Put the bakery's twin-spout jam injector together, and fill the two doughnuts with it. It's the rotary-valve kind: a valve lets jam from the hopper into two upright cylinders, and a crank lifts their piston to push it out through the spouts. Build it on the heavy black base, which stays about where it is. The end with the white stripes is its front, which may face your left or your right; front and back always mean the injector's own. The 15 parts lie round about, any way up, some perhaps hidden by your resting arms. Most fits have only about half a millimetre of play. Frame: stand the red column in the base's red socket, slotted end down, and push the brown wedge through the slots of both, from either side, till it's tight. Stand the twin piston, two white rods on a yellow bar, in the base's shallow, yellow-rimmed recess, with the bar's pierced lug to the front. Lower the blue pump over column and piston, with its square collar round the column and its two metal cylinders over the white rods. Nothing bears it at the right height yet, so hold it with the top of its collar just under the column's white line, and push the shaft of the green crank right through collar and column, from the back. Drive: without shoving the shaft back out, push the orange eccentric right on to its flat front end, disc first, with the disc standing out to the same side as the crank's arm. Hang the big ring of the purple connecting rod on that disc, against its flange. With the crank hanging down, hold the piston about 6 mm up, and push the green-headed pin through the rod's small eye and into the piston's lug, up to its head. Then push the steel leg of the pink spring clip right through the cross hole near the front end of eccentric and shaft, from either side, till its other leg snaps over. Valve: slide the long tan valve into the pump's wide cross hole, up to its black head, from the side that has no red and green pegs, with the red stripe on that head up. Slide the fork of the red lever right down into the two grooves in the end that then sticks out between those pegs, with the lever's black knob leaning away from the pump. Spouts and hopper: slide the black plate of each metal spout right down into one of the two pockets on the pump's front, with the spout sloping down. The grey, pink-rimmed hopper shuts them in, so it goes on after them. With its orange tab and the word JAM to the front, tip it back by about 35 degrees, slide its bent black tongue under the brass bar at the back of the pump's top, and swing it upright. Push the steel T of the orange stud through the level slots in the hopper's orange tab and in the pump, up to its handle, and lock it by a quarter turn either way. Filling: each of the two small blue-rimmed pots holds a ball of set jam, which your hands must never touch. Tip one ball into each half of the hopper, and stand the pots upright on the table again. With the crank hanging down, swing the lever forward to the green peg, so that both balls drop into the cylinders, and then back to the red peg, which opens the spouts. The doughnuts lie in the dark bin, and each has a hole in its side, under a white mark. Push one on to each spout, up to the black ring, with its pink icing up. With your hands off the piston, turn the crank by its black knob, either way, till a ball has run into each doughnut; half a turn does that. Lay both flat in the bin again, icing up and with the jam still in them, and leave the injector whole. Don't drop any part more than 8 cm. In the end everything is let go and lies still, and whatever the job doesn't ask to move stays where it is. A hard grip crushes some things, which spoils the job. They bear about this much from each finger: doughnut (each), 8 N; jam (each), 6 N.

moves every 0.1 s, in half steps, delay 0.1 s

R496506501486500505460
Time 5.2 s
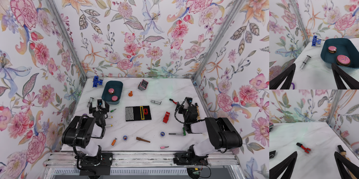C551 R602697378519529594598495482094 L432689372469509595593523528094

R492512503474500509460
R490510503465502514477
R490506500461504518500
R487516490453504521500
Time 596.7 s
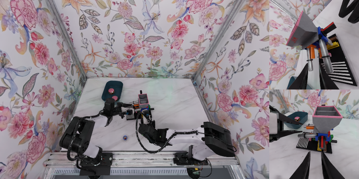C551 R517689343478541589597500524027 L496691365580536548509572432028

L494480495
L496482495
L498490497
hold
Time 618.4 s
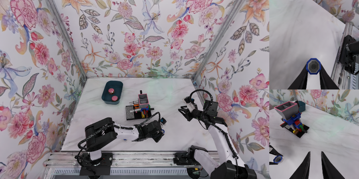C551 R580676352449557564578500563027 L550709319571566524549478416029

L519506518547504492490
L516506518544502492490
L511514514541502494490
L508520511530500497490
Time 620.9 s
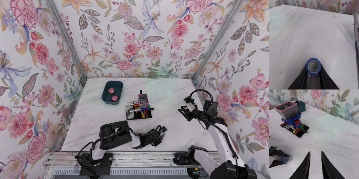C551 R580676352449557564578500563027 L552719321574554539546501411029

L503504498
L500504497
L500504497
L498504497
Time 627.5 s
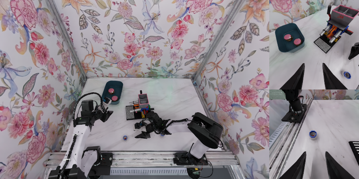C551 R502709319417554486486504599048 L458680350548562562579500439047

R473510488504488509500 L495482504507508492500
R476510488503488508500 L498482504505508494500
R476506488503488508500 L495482504506508495500
R477506490505490506500 L494482505506508495500
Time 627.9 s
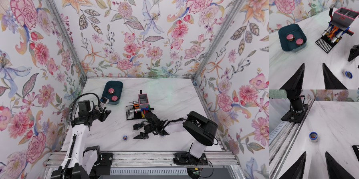C551 R499711319416553484482502598048 L455679351548560564580500440047

R479506489505490506500 L496482505505508494500
R484506489504492505500 L504484502505510494500
R488504491501494504500 L508486501504510495500
R492502493501494504500 L511488502504510495500
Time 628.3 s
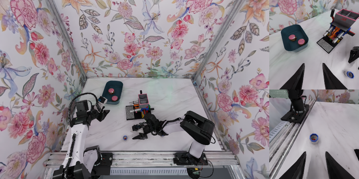C551 R498712318416551483480500598048 L453679351548559565580500440047

R492502493500494503500 L511488502502510496500
R494504492 L510488500502508496500
R494504492 L508488501503508498500
R495504494 L508490501503508498500
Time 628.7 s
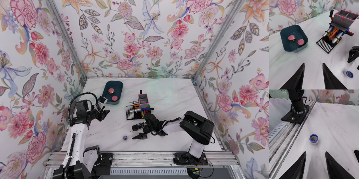C551 R497712318416551482479500598048 L454678351550558564579500439047

R495502494 L506494501503506498500
R498500497 L503498500
hold
hold
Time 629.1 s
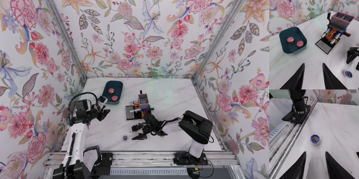C551 R497712317416550481478500598048 L454677352552557563577499437047

hold
hold
R481510495500506500500
R466516488498510501500
R466518491498512501500
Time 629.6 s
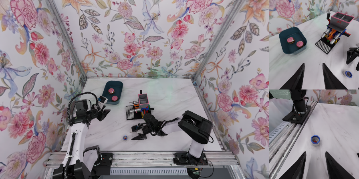C551 R495713315416550480477500597048 L455677352553557563577499437047

R468514501498516501500
R471508515501518502500
R469508516501518502500
R471510512501516502500
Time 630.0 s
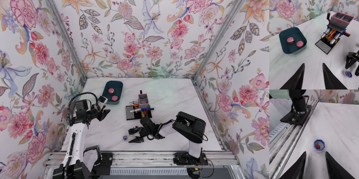C551 R490716313415549482479501598048 L454677352552557563577499437047

R480508513501514502500
R483508513502512499500
R484506515502512499500
R481506512502510499500
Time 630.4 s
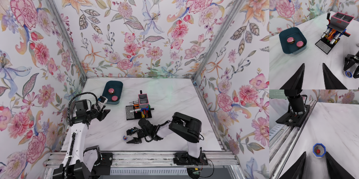C551 R487717313414549484481500598048 L454677352552557563577499437047

R483510511500510500500
R490510510499508498500
R494508512499508498500
R498502514502508499500
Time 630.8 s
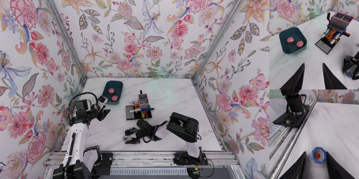C551 R485718313414549484482500598048 L454677352552557564577500437047

R500502513502508499500
R501502512502508499500
R501504512502508499500
R502504509500508497500
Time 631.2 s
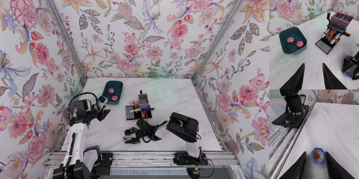C551 R485718313414549485483499598048 L454677352552557564577500437047

R502504506499506498500
R502504503
hold
R503504498
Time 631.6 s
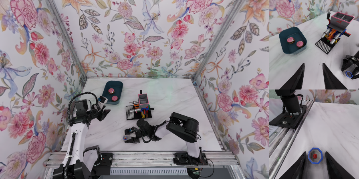C551 R485718314414549488485500599048 L454677352552557563577500437047

R503504498
R503504498
R503504498
R503504498
R503502498
hold
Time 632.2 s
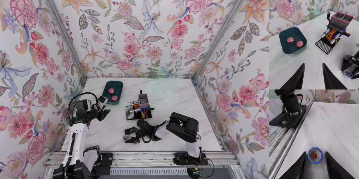C551 R485718314414549488486500599048 L454677352552557564577500437047

hold
hold
hold
R501498502500500500460
R502498506503500500460
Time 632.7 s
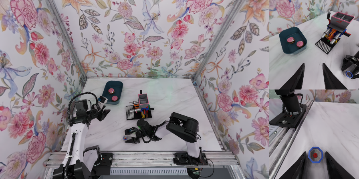C551 R485718314414549488486500599030 L454677352552557564577500437047

R504488505502500499470
R504476505500500500473
R514460505500500500473
R521444504501500502473
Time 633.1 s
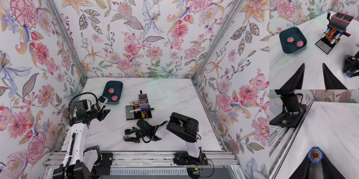C551 R486718314414550487486501599028 L454677352552557564577500437047

R516446505
R509460506
R506482501
R505490496
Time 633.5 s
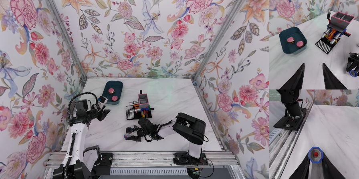C551 R487713315414550488487500599028 L454677352552557564577500437047

R503486498
R502486499
R498484501
R498490501
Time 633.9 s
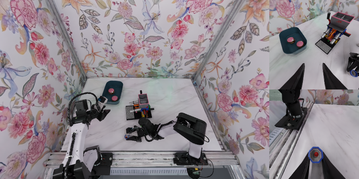C551 R488712314414549488486500599028 L454677352552557564577500437047

R498496501
hold
hold
R495470526507502500490
R492440552514504499490
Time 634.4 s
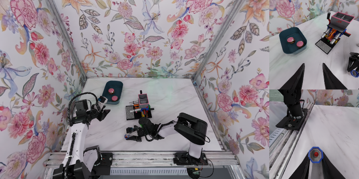C551 R488712315414550487485500599028 L454677352552557564577500437047

R490404576524506499490
R491384587529506498490
R507390582530508493490
R523408580528508484490
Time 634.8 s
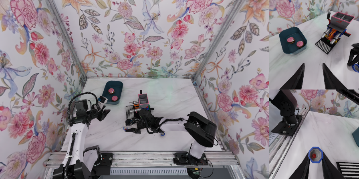C551 R486692328412547497489485598028 L454677352552557564577500437047

R540420575526510478490
R549422574526510475490
R562422571528510474490
R569422571528510471490
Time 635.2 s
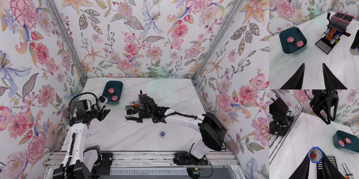C551 R491675340414551508492472596028 L454677352552557564577500437047

R581428569529508468490
R588434569528508464490
R589458563524506462490
R585476556521504461490
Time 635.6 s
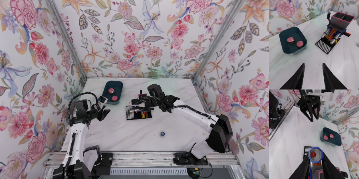C551 R502661353421558520492458590028 L454677352552557564577500437047

R580490549518502461490
R576506553514502459490
R565516556511500462490
R554532554506500462490
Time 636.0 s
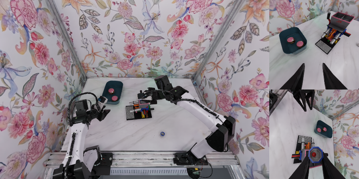C551 R514654362430565529487449585028 L454677352552557564577500437047

R547542545502500466490
R532538529501500474490
R525532526500500480490
R521528527499500483490
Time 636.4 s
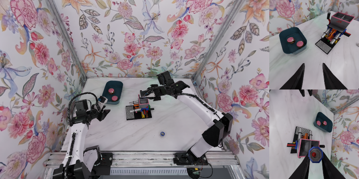C551 R520658366437572529481449584028 L454677352552557564577500437047

R517526532499500483490
R515528529499502486490
R514528525499502486490
R513526523499502486490
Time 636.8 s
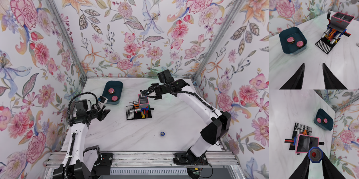C551 R522659369440574530478449583028 L454677352552557564577500437047

R512524526499502486490
R512524526497502487490
R509524521497502490490
R507522515498502491490
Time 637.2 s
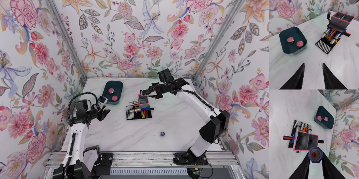C551 R524660372442576530476449583028 L454677352552557564577500437047

R504520512497502492490
R501520512497502492490
R501520512497504492490
R501518512497504492490
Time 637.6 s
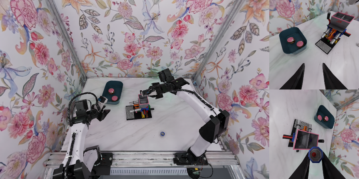C551 R524660372443577530475450583028 L454677352552557564577500437047

R500516510498504494490
R501510504
hold
hold
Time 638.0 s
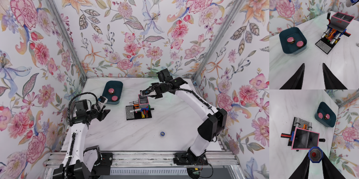C551 R525662373446578530475451583028 L454677352552557564577500437047

hold
hold
R496500498511500492490
R494502495525498481490
R492504496535498473490
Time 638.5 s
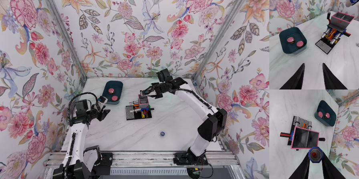C551 R525663374449580533474450582028 L454677352552557564577500437047

R495502494543496470490
R504490502550498470490
R509482508553500470490
R508478511553500470490
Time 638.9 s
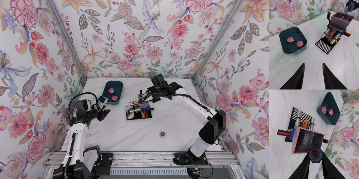C551 R523667371462581544462442572028 L454677352552557564577500437047

R507478512553500470490
R507480512554502469490
R507478512554502469490
R507474512555502470490
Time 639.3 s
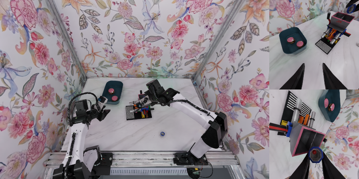C551 R522669370474576560450436559028 L454677352552557564577500437047

R507470512555502470490
R508464511552502476490
R507458510549502478490
R507456510545502480490
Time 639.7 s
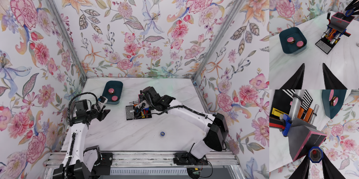C551 R522670370483566573439435545028 L454677352552557564577500437047

R506456508543502480490
R506460505543502480490
R505462504543502480490
R506462501543502480490
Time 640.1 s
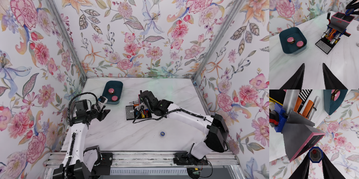C551 R522669371489555583431436533028 L454677352552557564577500437047

R506458501543502480490
R507456502534504489490
R508458504525504496490
R510460503518504501490
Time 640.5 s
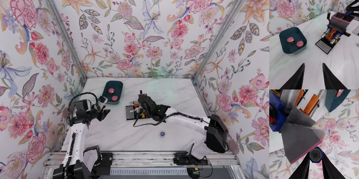C551 R521668371493545589425439525028 L454677352552557564577500437047

R508466501514504502490
R509472498511502502490
R508476497508502501490
R508480497507502502490
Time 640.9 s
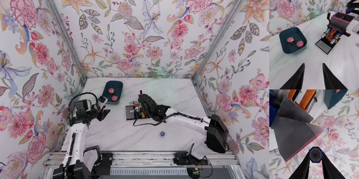C551 R522665371494541591425438523028 L454677352552557564577500437047

R503486498
R502496499
hold
R500504500
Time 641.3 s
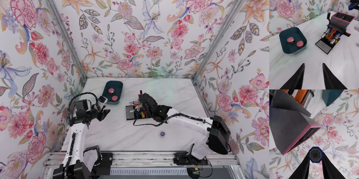C551 R522663371494539592426437522028 L454677352552557564577500437047

R500504500
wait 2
R504498505488498507490
R507492510477498515490
R506486508467496525490
R505478506461496535490
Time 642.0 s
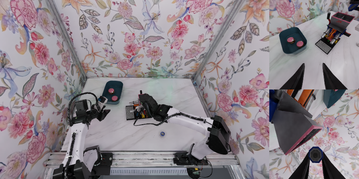C551 R523662372492545589428436526028 L454677352552557564577500437047

R500486480458494540490
R496496455456492541490
R493504435454492542490
R490504427454492542490
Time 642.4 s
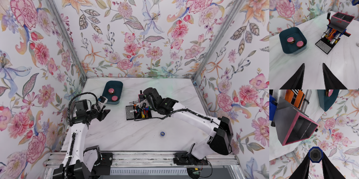C551 R524660369482557580440429537028 L454677352552557564577500437047

R484510427452494542490
R480516425450496540490
R474526427449500539490
R469532426448500537490
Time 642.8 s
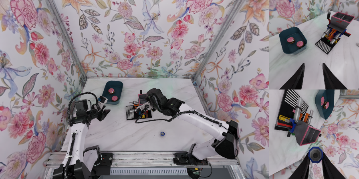C551 R523662360471567568452428551028 L454677352552557564577500437047

R461540426447500536490
R459548426444502535490
R453562428443502534490
R447570430441502532490
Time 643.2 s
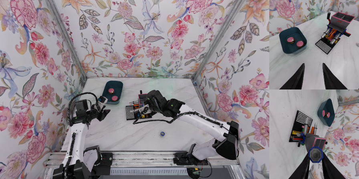C551 R518667351460575553464434566028 L454677352552557564577500437047

R456556448455502524490
R446556456458502524490
R438562459457502526490
R441562462460502523490
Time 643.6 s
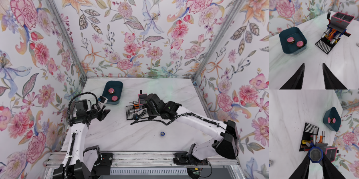C551 R512675344453578540472443578028 L454677352552557564577500437047

R437566460460502523490
R432566461459502526490
R434560463462502526490
R432564461461502528490
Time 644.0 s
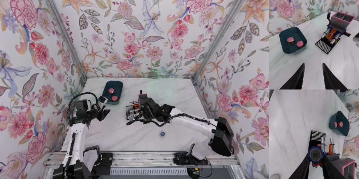C551 R505685340447579529478454586028 L454677352552557564577500437047

R431564459460500530490
R434556463463500531490
R433558458461498532490
R430556455461498535490
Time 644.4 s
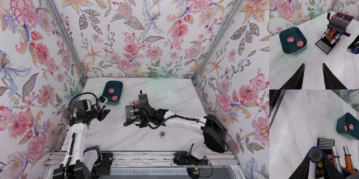C551 R498695335439577519485465592028 L454677352552557564577500437047

R437546457464498532490
R440548450464496535490
R440546445462494539490
R451534452467494533490
